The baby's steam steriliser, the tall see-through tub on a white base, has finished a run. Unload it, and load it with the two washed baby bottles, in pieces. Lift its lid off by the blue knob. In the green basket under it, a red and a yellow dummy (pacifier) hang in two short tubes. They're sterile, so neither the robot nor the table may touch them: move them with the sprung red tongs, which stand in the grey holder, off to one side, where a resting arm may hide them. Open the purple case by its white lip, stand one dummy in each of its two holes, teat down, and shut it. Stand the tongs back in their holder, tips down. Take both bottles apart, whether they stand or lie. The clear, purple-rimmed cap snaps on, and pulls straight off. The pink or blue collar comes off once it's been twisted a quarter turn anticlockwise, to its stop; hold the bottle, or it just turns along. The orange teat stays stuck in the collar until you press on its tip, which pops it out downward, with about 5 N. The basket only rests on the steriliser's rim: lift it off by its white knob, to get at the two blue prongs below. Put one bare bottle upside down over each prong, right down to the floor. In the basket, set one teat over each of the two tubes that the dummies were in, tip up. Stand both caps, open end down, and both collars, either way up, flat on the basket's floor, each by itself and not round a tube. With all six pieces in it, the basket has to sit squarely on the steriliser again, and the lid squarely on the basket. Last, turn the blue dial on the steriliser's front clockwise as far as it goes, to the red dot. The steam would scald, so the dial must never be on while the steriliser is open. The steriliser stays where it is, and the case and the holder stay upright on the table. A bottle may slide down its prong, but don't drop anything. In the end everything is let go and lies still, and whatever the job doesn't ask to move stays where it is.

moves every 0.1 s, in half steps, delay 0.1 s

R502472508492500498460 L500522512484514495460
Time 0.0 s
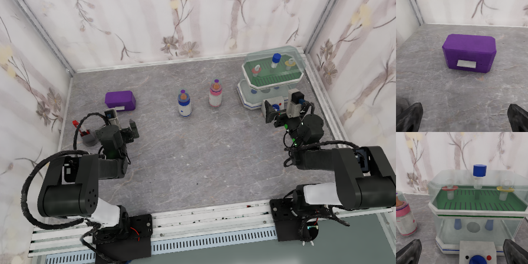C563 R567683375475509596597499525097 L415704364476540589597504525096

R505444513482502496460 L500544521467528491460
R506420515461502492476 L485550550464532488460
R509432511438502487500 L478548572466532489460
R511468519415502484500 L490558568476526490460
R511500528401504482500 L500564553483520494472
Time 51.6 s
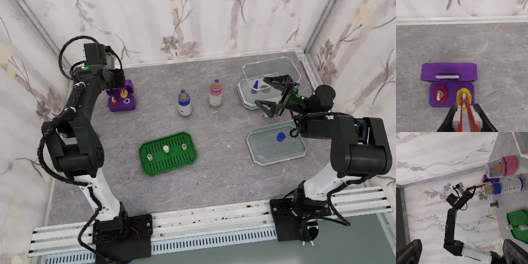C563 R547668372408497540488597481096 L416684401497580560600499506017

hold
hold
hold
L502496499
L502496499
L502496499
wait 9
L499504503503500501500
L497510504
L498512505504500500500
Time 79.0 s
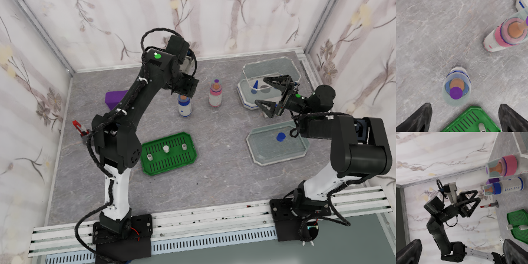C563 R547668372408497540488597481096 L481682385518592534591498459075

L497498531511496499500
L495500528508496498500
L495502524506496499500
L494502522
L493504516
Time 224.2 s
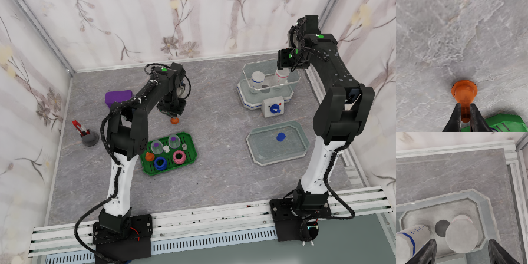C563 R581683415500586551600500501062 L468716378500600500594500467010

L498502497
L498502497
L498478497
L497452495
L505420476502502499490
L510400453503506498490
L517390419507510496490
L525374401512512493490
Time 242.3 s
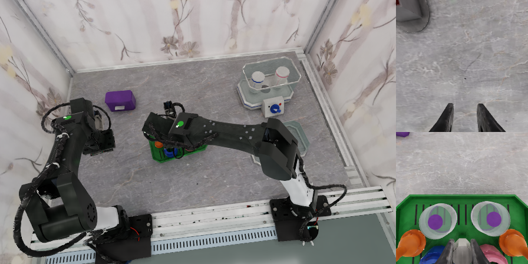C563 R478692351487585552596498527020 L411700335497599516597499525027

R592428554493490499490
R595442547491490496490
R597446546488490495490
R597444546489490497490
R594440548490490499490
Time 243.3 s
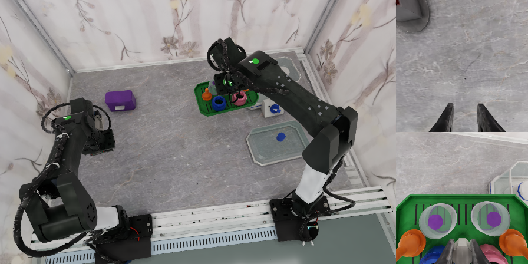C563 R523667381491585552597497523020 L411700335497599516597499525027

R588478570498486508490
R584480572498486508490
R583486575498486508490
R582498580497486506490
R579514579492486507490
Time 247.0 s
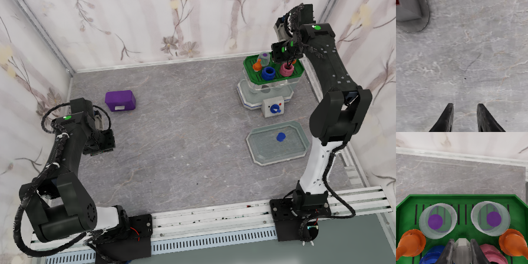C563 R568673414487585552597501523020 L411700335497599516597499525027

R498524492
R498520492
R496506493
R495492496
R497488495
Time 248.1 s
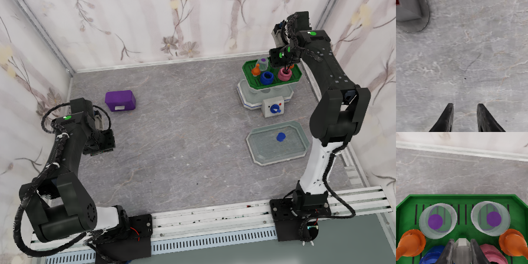C563 R568678413488585550597500523020 L411700335497599516597499525027

R500488496
R501492497
R501496497
hold
R502504499
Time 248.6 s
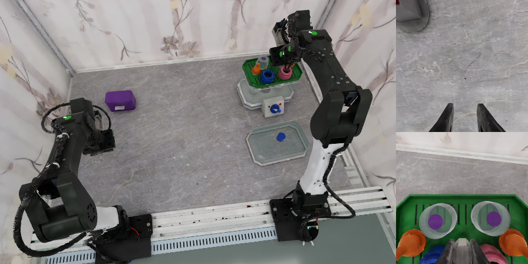C563 R567676413488585552597500523020 L411700335497599516597499525027

R502504499
R502504499
R502504499
R502504499
hold
hold
R502504499
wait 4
R500508500496500500490
R500514500
R499516503495500498490
R498520505
R501520506
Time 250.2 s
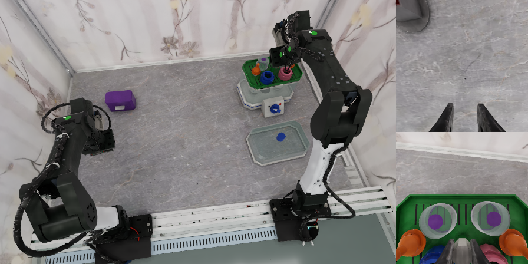C563 R568677412488585551597500523020 L411700335497599516597499525027

R499518507
R499518507
R499518507
R499518507
R499518507
R499516507
R498510505
R498508505
R499506503
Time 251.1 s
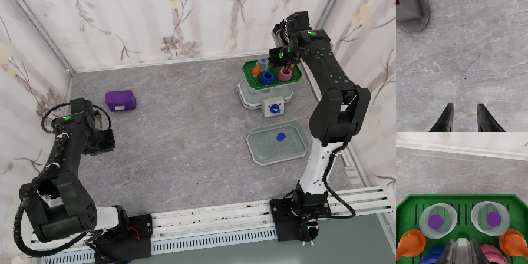C563 R568678413488586550597500522020 L411700335497599516597499525027

R500504500
R499504498
R499504498
R499504498
hold
R499504498
R499504498
R499504498
R499504498
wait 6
R500504500498500501518
R499504498498500501518
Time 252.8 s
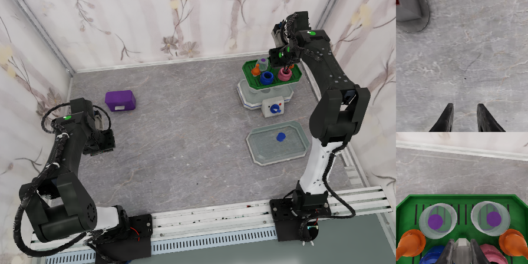C563 R568678413488586550597500522023 L411700335497599516597499525027

R499504498498500501513
R500504496
R502506495
R502504495
R502480495
R502456495
R502438471501500502500
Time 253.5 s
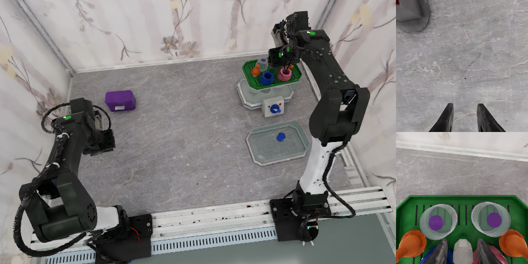C563 R567677413488586550597500522036 L411700335497599516597499525027

R505430447505500502500
R506448405508500502500
R508444383518500504500
R507448374526500506517
R506450384533500506517
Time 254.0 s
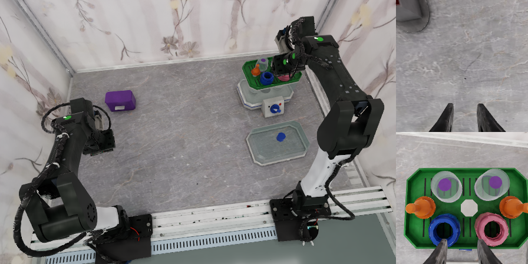C563 R569674394488586549597500522044 L411700335497599516597499525027

R506472396533500506509
R506492400531500506500
R504516406526500506500
R505528410526500506500
R504536413525502507500
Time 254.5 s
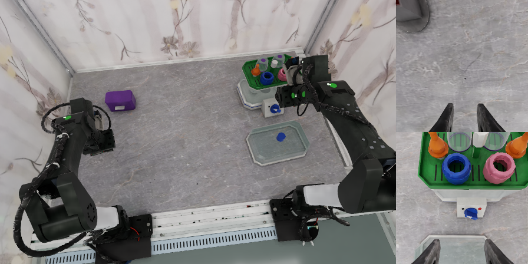C563 R570680368487581558597500523053 L411700335497599516597499525027

R505540415525502507500
R503542423525502507500
R502546430525502507500
R501550456519502505500
R498552476514500504500
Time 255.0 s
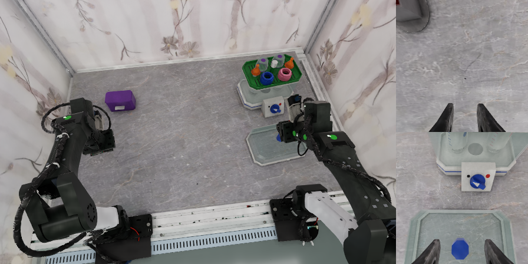C563 R572695348486575564597499523053 L411700335497599516597499525027

R497524502512500505500
R495500512511500503500
R495478519514500504500
R496476518512500505500
R496480514509502504500
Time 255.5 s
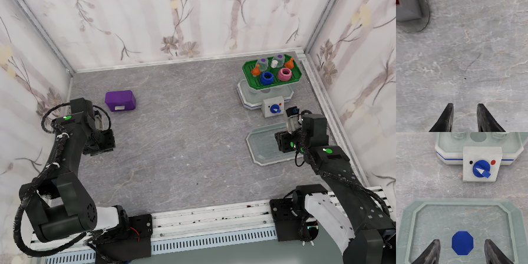C563 R571700347485574565597499523053 L411700335497599516597499525027

R497482511509502504500
R499484510506502503500
R499488507
R500492504
R499492503
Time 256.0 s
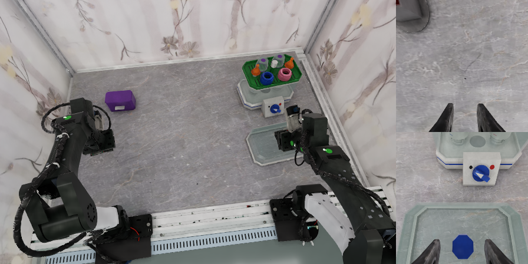C563 R571699348485573567597500523053 L411700335497599516597499525027

R499492503
R501494502
R501494502
R501496502
hold
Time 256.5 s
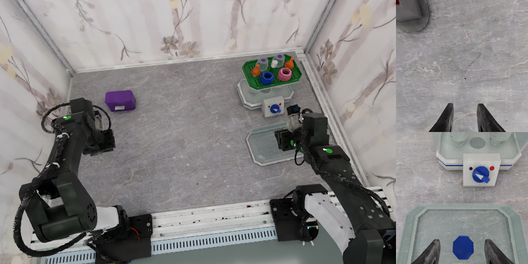C563 R571699348484572567597500522053 L411700335497599516597499525027

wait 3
R501514502502500499500
R501524506504500500500
R501526506
R502534499
R501534497
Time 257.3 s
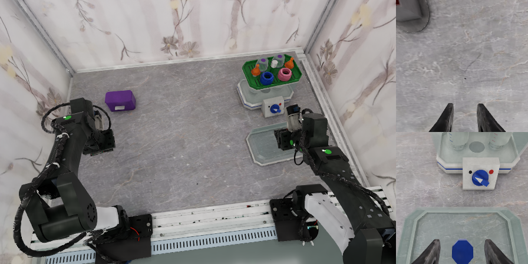C563 R571700349484570569597500522053 L411700335497599516597499525027

R500534496497500499500
R501534493
R501532493
R503534489495502498500
R501532490
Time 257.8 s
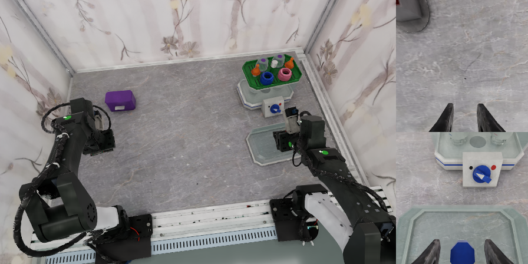C563 R571703349484571569597500522053 L411700335497599516597499525027

R502526492
R502522492
R502522492
R502520492
R502520492
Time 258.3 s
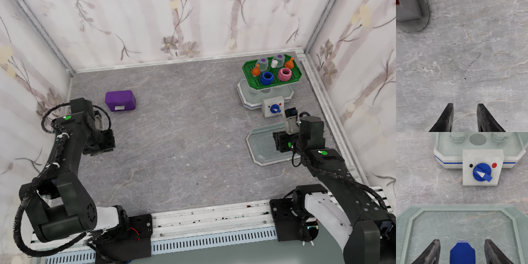C563 R571704349484571569597500522053 L411700335497599516597499525027

R502518492
R503510496
R502504499
hold
hold
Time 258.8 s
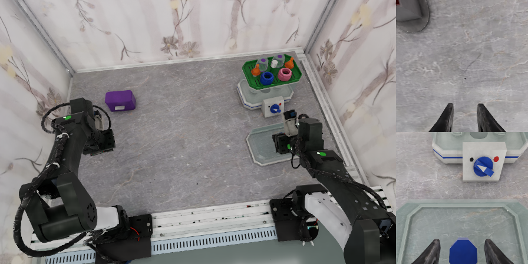C563 R571706348485572568598500522053 L411700335497599516597499525027

hold
hold
R499500498500500500463
R499500498500500500463
R502500499500500500480
R501502497500500500489
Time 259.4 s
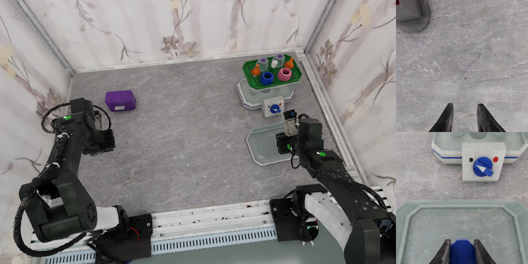C563 R571706348485572568598500522028 L411700335497599516597499525027

R501502497500498500489
R502504499500500500489
R502484499
R500464500
R502438499
R501412502
R500416509505500502490
R496426518513498502490
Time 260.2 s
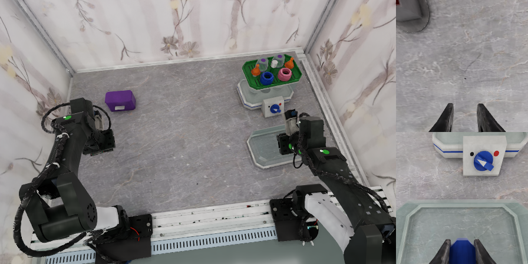C563 R571702346486577563598500522028 L411700335497599516597499525027

R497444520514498501490
R497454520514498501490
R496448525517498502490
R496446530520498503490
R498448529520498503490
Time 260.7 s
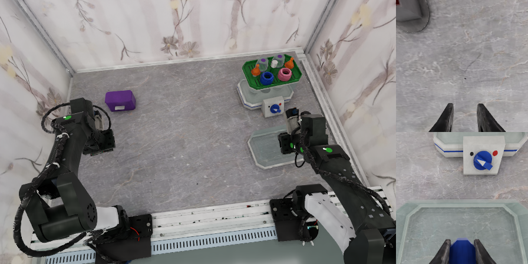C563 R571701345486577562598501521028 L411700335497599516597499525027

R497458523517498502490
R497476515512498500490
R496488509507498501490
R497494506
R498496505
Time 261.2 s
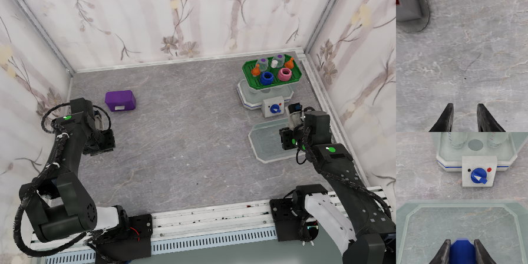C563 R571696348485573567598500522028 L411700335497599516597499525027

R500498504
hold
hold
hold
hold
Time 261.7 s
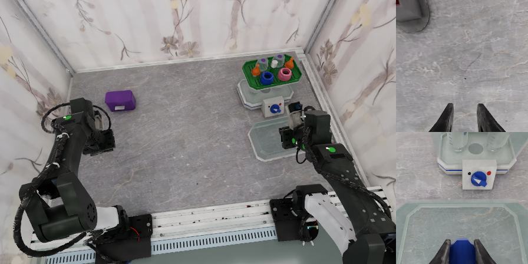C563 R571695349485572568598500522028 L411700335497599516597499525027

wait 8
R499480514
R498456529
R498418549497500499490
R497392559
R497382559497500499490
R497392552493500499490
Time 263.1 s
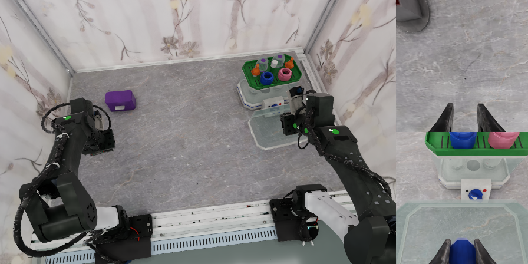C563 R570679360485571569598499522028 L411700335497599516597499525027

R499402547488500500490
R499408544486500499490
R500406548488500500490
R500404553490500499490
R498416570493500499490
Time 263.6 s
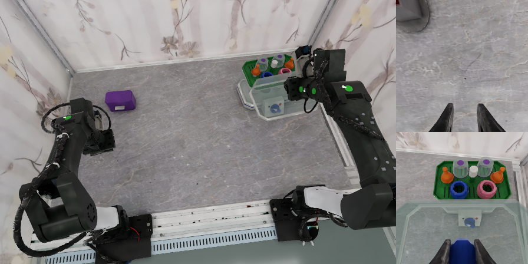C563 R569658374485571569597499522028 L411700335497599516597499525027

R497430584493500499490
R496466599493500499490
R497492605491502500490
R496512599491502500490
R498516595493502499490
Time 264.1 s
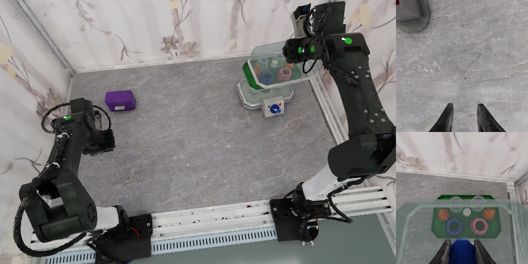C563 R568647400485571569597499523028 L411700335497599516597499525027

R499516576
R499512563
R501518534500502500490
R501524518
R503528501
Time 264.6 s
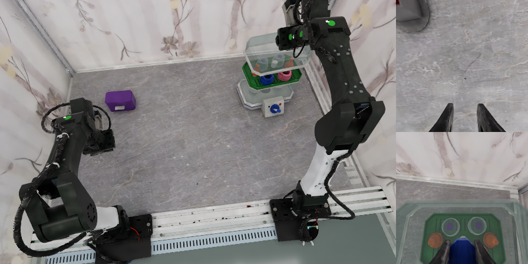C563 R567653414485572568597500523028 L411700335497599516597499525027

R503530496
R502524492
R503508489504502500490
R503482489507502501490
R502462492512502500490
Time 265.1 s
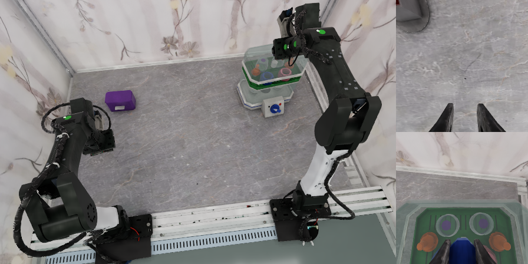C563 R567665414485576564597501522028 L411700335497599516597499525027

R502458492512502500490
R502460487510502501490
R503462485507502501490
R502464483507502501490
R503468485507500501490
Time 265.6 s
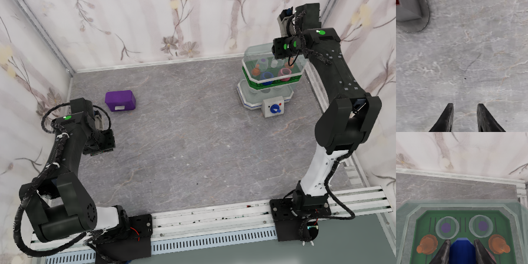C563 R567662415485573566597500523028 L411700335497599516597499525027

R503478489
R503494496
R501508502
R502512503
R502512503
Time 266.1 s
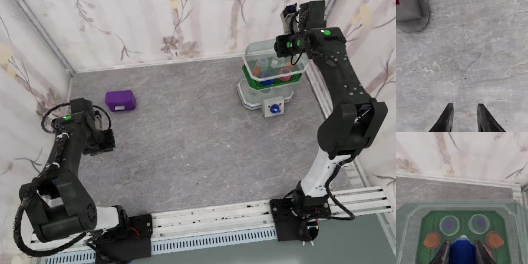C563 R567658413485571568597499522028 L411700335497599516597499525027

R500510504
R500510504
R499508503
R497508504
R497510504
R497508504
R499508503
R499508503
R499508503
R499506503
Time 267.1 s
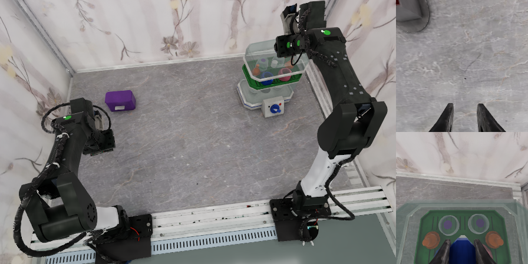C563 R567659413485572568597500522028 L411700335497599516597499525027

hold
hold
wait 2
R501508502
R501518506503502501490
R503528505
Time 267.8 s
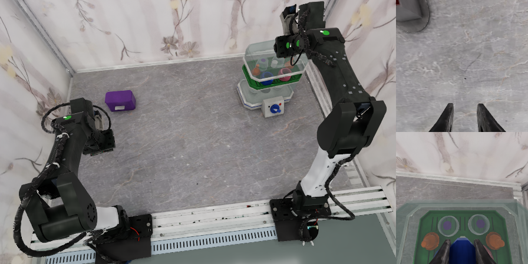C563 R567660414485572568597500522028 L411700335497599516597499525027

R502528503
R501514502
R501500502
R501494502506500499490
R502494499
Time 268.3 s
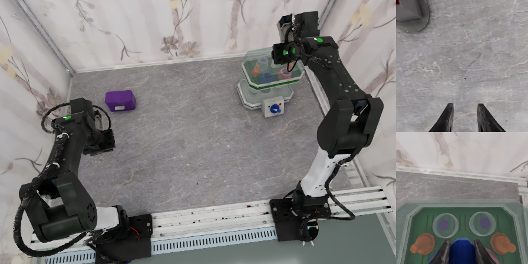C563 R567669414485573567597500522028 L411700335497599516597499525027

R501492497
R502498495503502501490
R501494493
R502494492
R502494492
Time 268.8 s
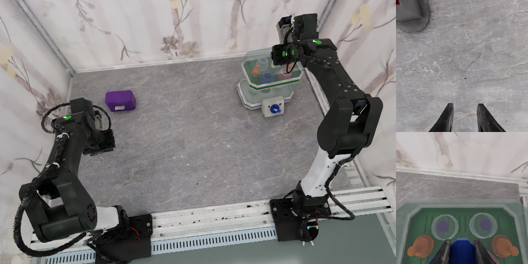C563 R567669414484572568597500523028 L411700335497599516597499525027

R504494491
R502496492
R502494492
R502496492
R502496492
R502496492
R502496492
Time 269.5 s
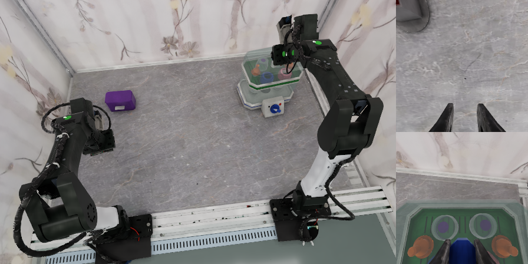C563 R567669414485572568597500522028 L411700335497599516597499525027

R502496492
R502496495
R502496495
R500496496
R500492500
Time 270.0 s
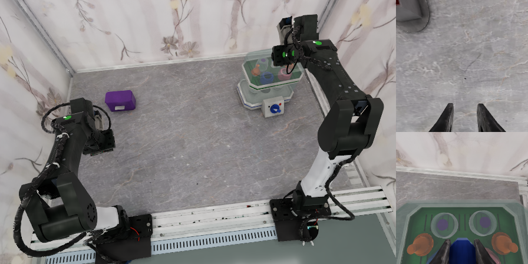C563 R568669413485573567598500521028 L411700335497599516597499525027

R500492500
R500492500
R500492500
R500492500
R500494500
R500494500
R498494501
R499500503
R499508503499498498490
R500510504
R498510505
R499510507
R499510507
R499510507
R499510507
R499510507
R499510507
R499508507
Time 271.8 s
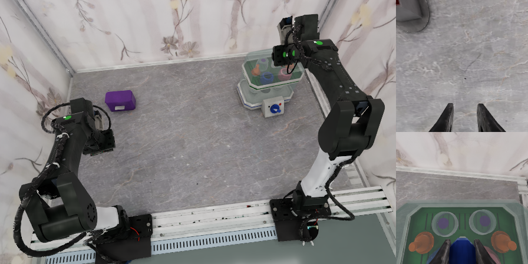C563 R568669413485573567598500522028 L411700335497599516597499525027

R499508507
R499508507
R499508507
R499508507
R500508504
R499506503
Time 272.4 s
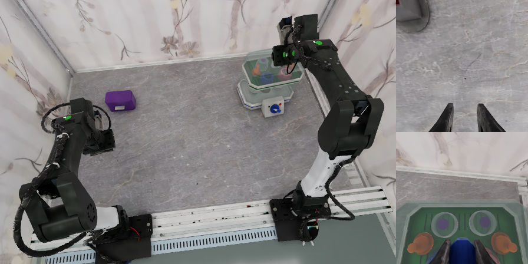C563 R568670413485573567598500522028 L411700335497599516597499525027

hold
hold
hold
R503498501500500500527
R500498500500500500527
R501502497498500501518
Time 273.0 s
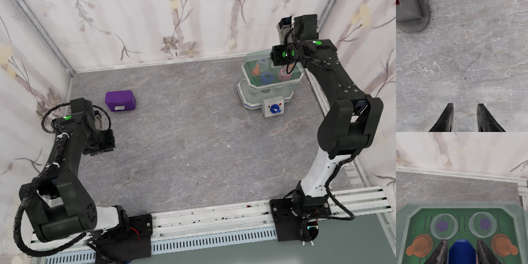C563 R567667415485570570598499522053 L411700335497599516597499525027

R499522487491500500500
R501530481487500501500
R501530481487500501500
R501502481488500500500
R502472483488500500500
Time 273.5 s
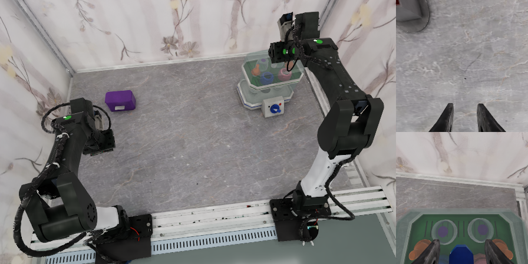C563 R567667415485571569598499522053 L411700335497599516597499525027

R505438465498490488500
R511412450507478475500
R518418414512460456500
R524408388520448443500
R525426378531444437500
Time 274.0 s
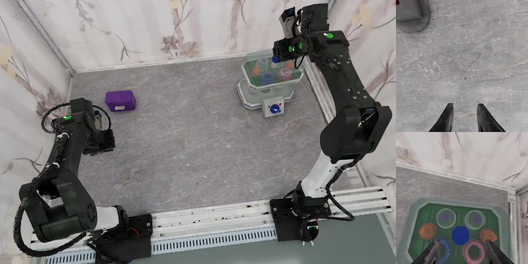C563 R570654405486570570592483535053 L411700335497599516597499525027

R523456382535442436500
R519526411533450445500
R514572444531458453500
R508604466527464462500
R507606475527468466500
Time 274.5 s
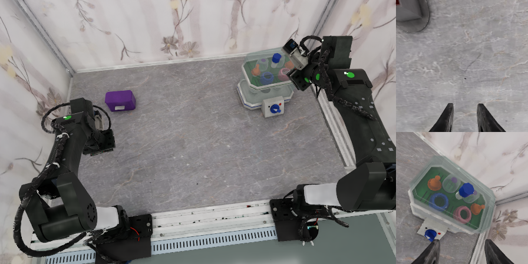C563 R574663382486565575568452555053 L411700335497599516597499525027

R507594480531470469500
R507584480535472469500
R507580480536472470500
R510582481536472470500
R507584496532476475500
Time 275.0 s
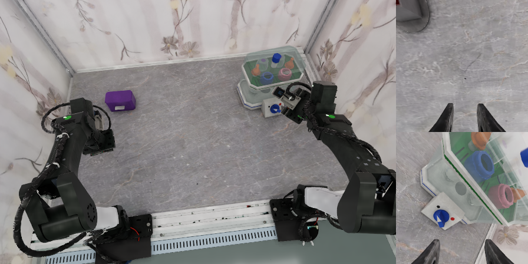C563 R577691372485562577549437561053 L411700335497599516597499525027

R501584511529480479500
R490574535520484486500
R486566549511490491500
R488522548513494495500
R491492537515496498500
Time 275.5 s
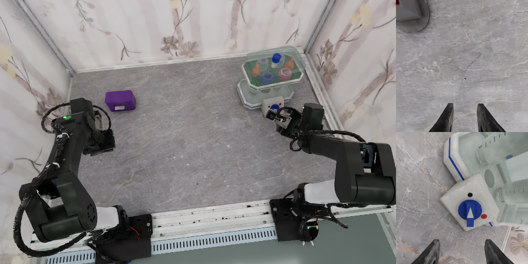C563 R577713372482564575538434565053 L411700335497599516597499525027

R498470529517500497500
R500476521512500498500
R500482516509500500500
R499486514506500499500
R500488512
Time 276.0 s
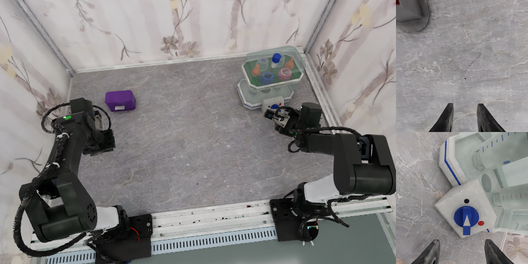C563 R577710375482559579537430561053 L411700335497599516597499525027

R499494507
R499500503
hold
R500504500
R502504499
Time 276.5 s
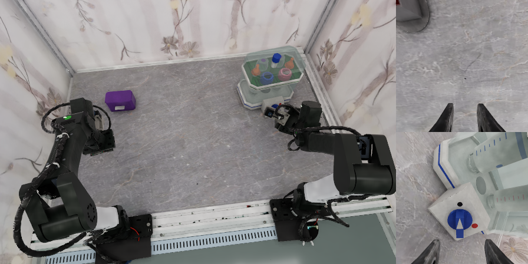C563 R576709376483558580537429560053 L411700335497599516597499525027

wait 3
R497508511500500500500
R494512522503500501500
R492512527
R494502522506500499500
R495496519507502501500
R495498516
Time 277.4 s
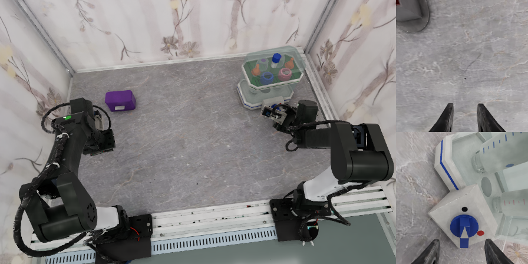C563 R575712379483558580536429560053 L411700335497599516597499525027

R495506516503502501500
R494508515
R494506515501500502500
R496506514
R498504508
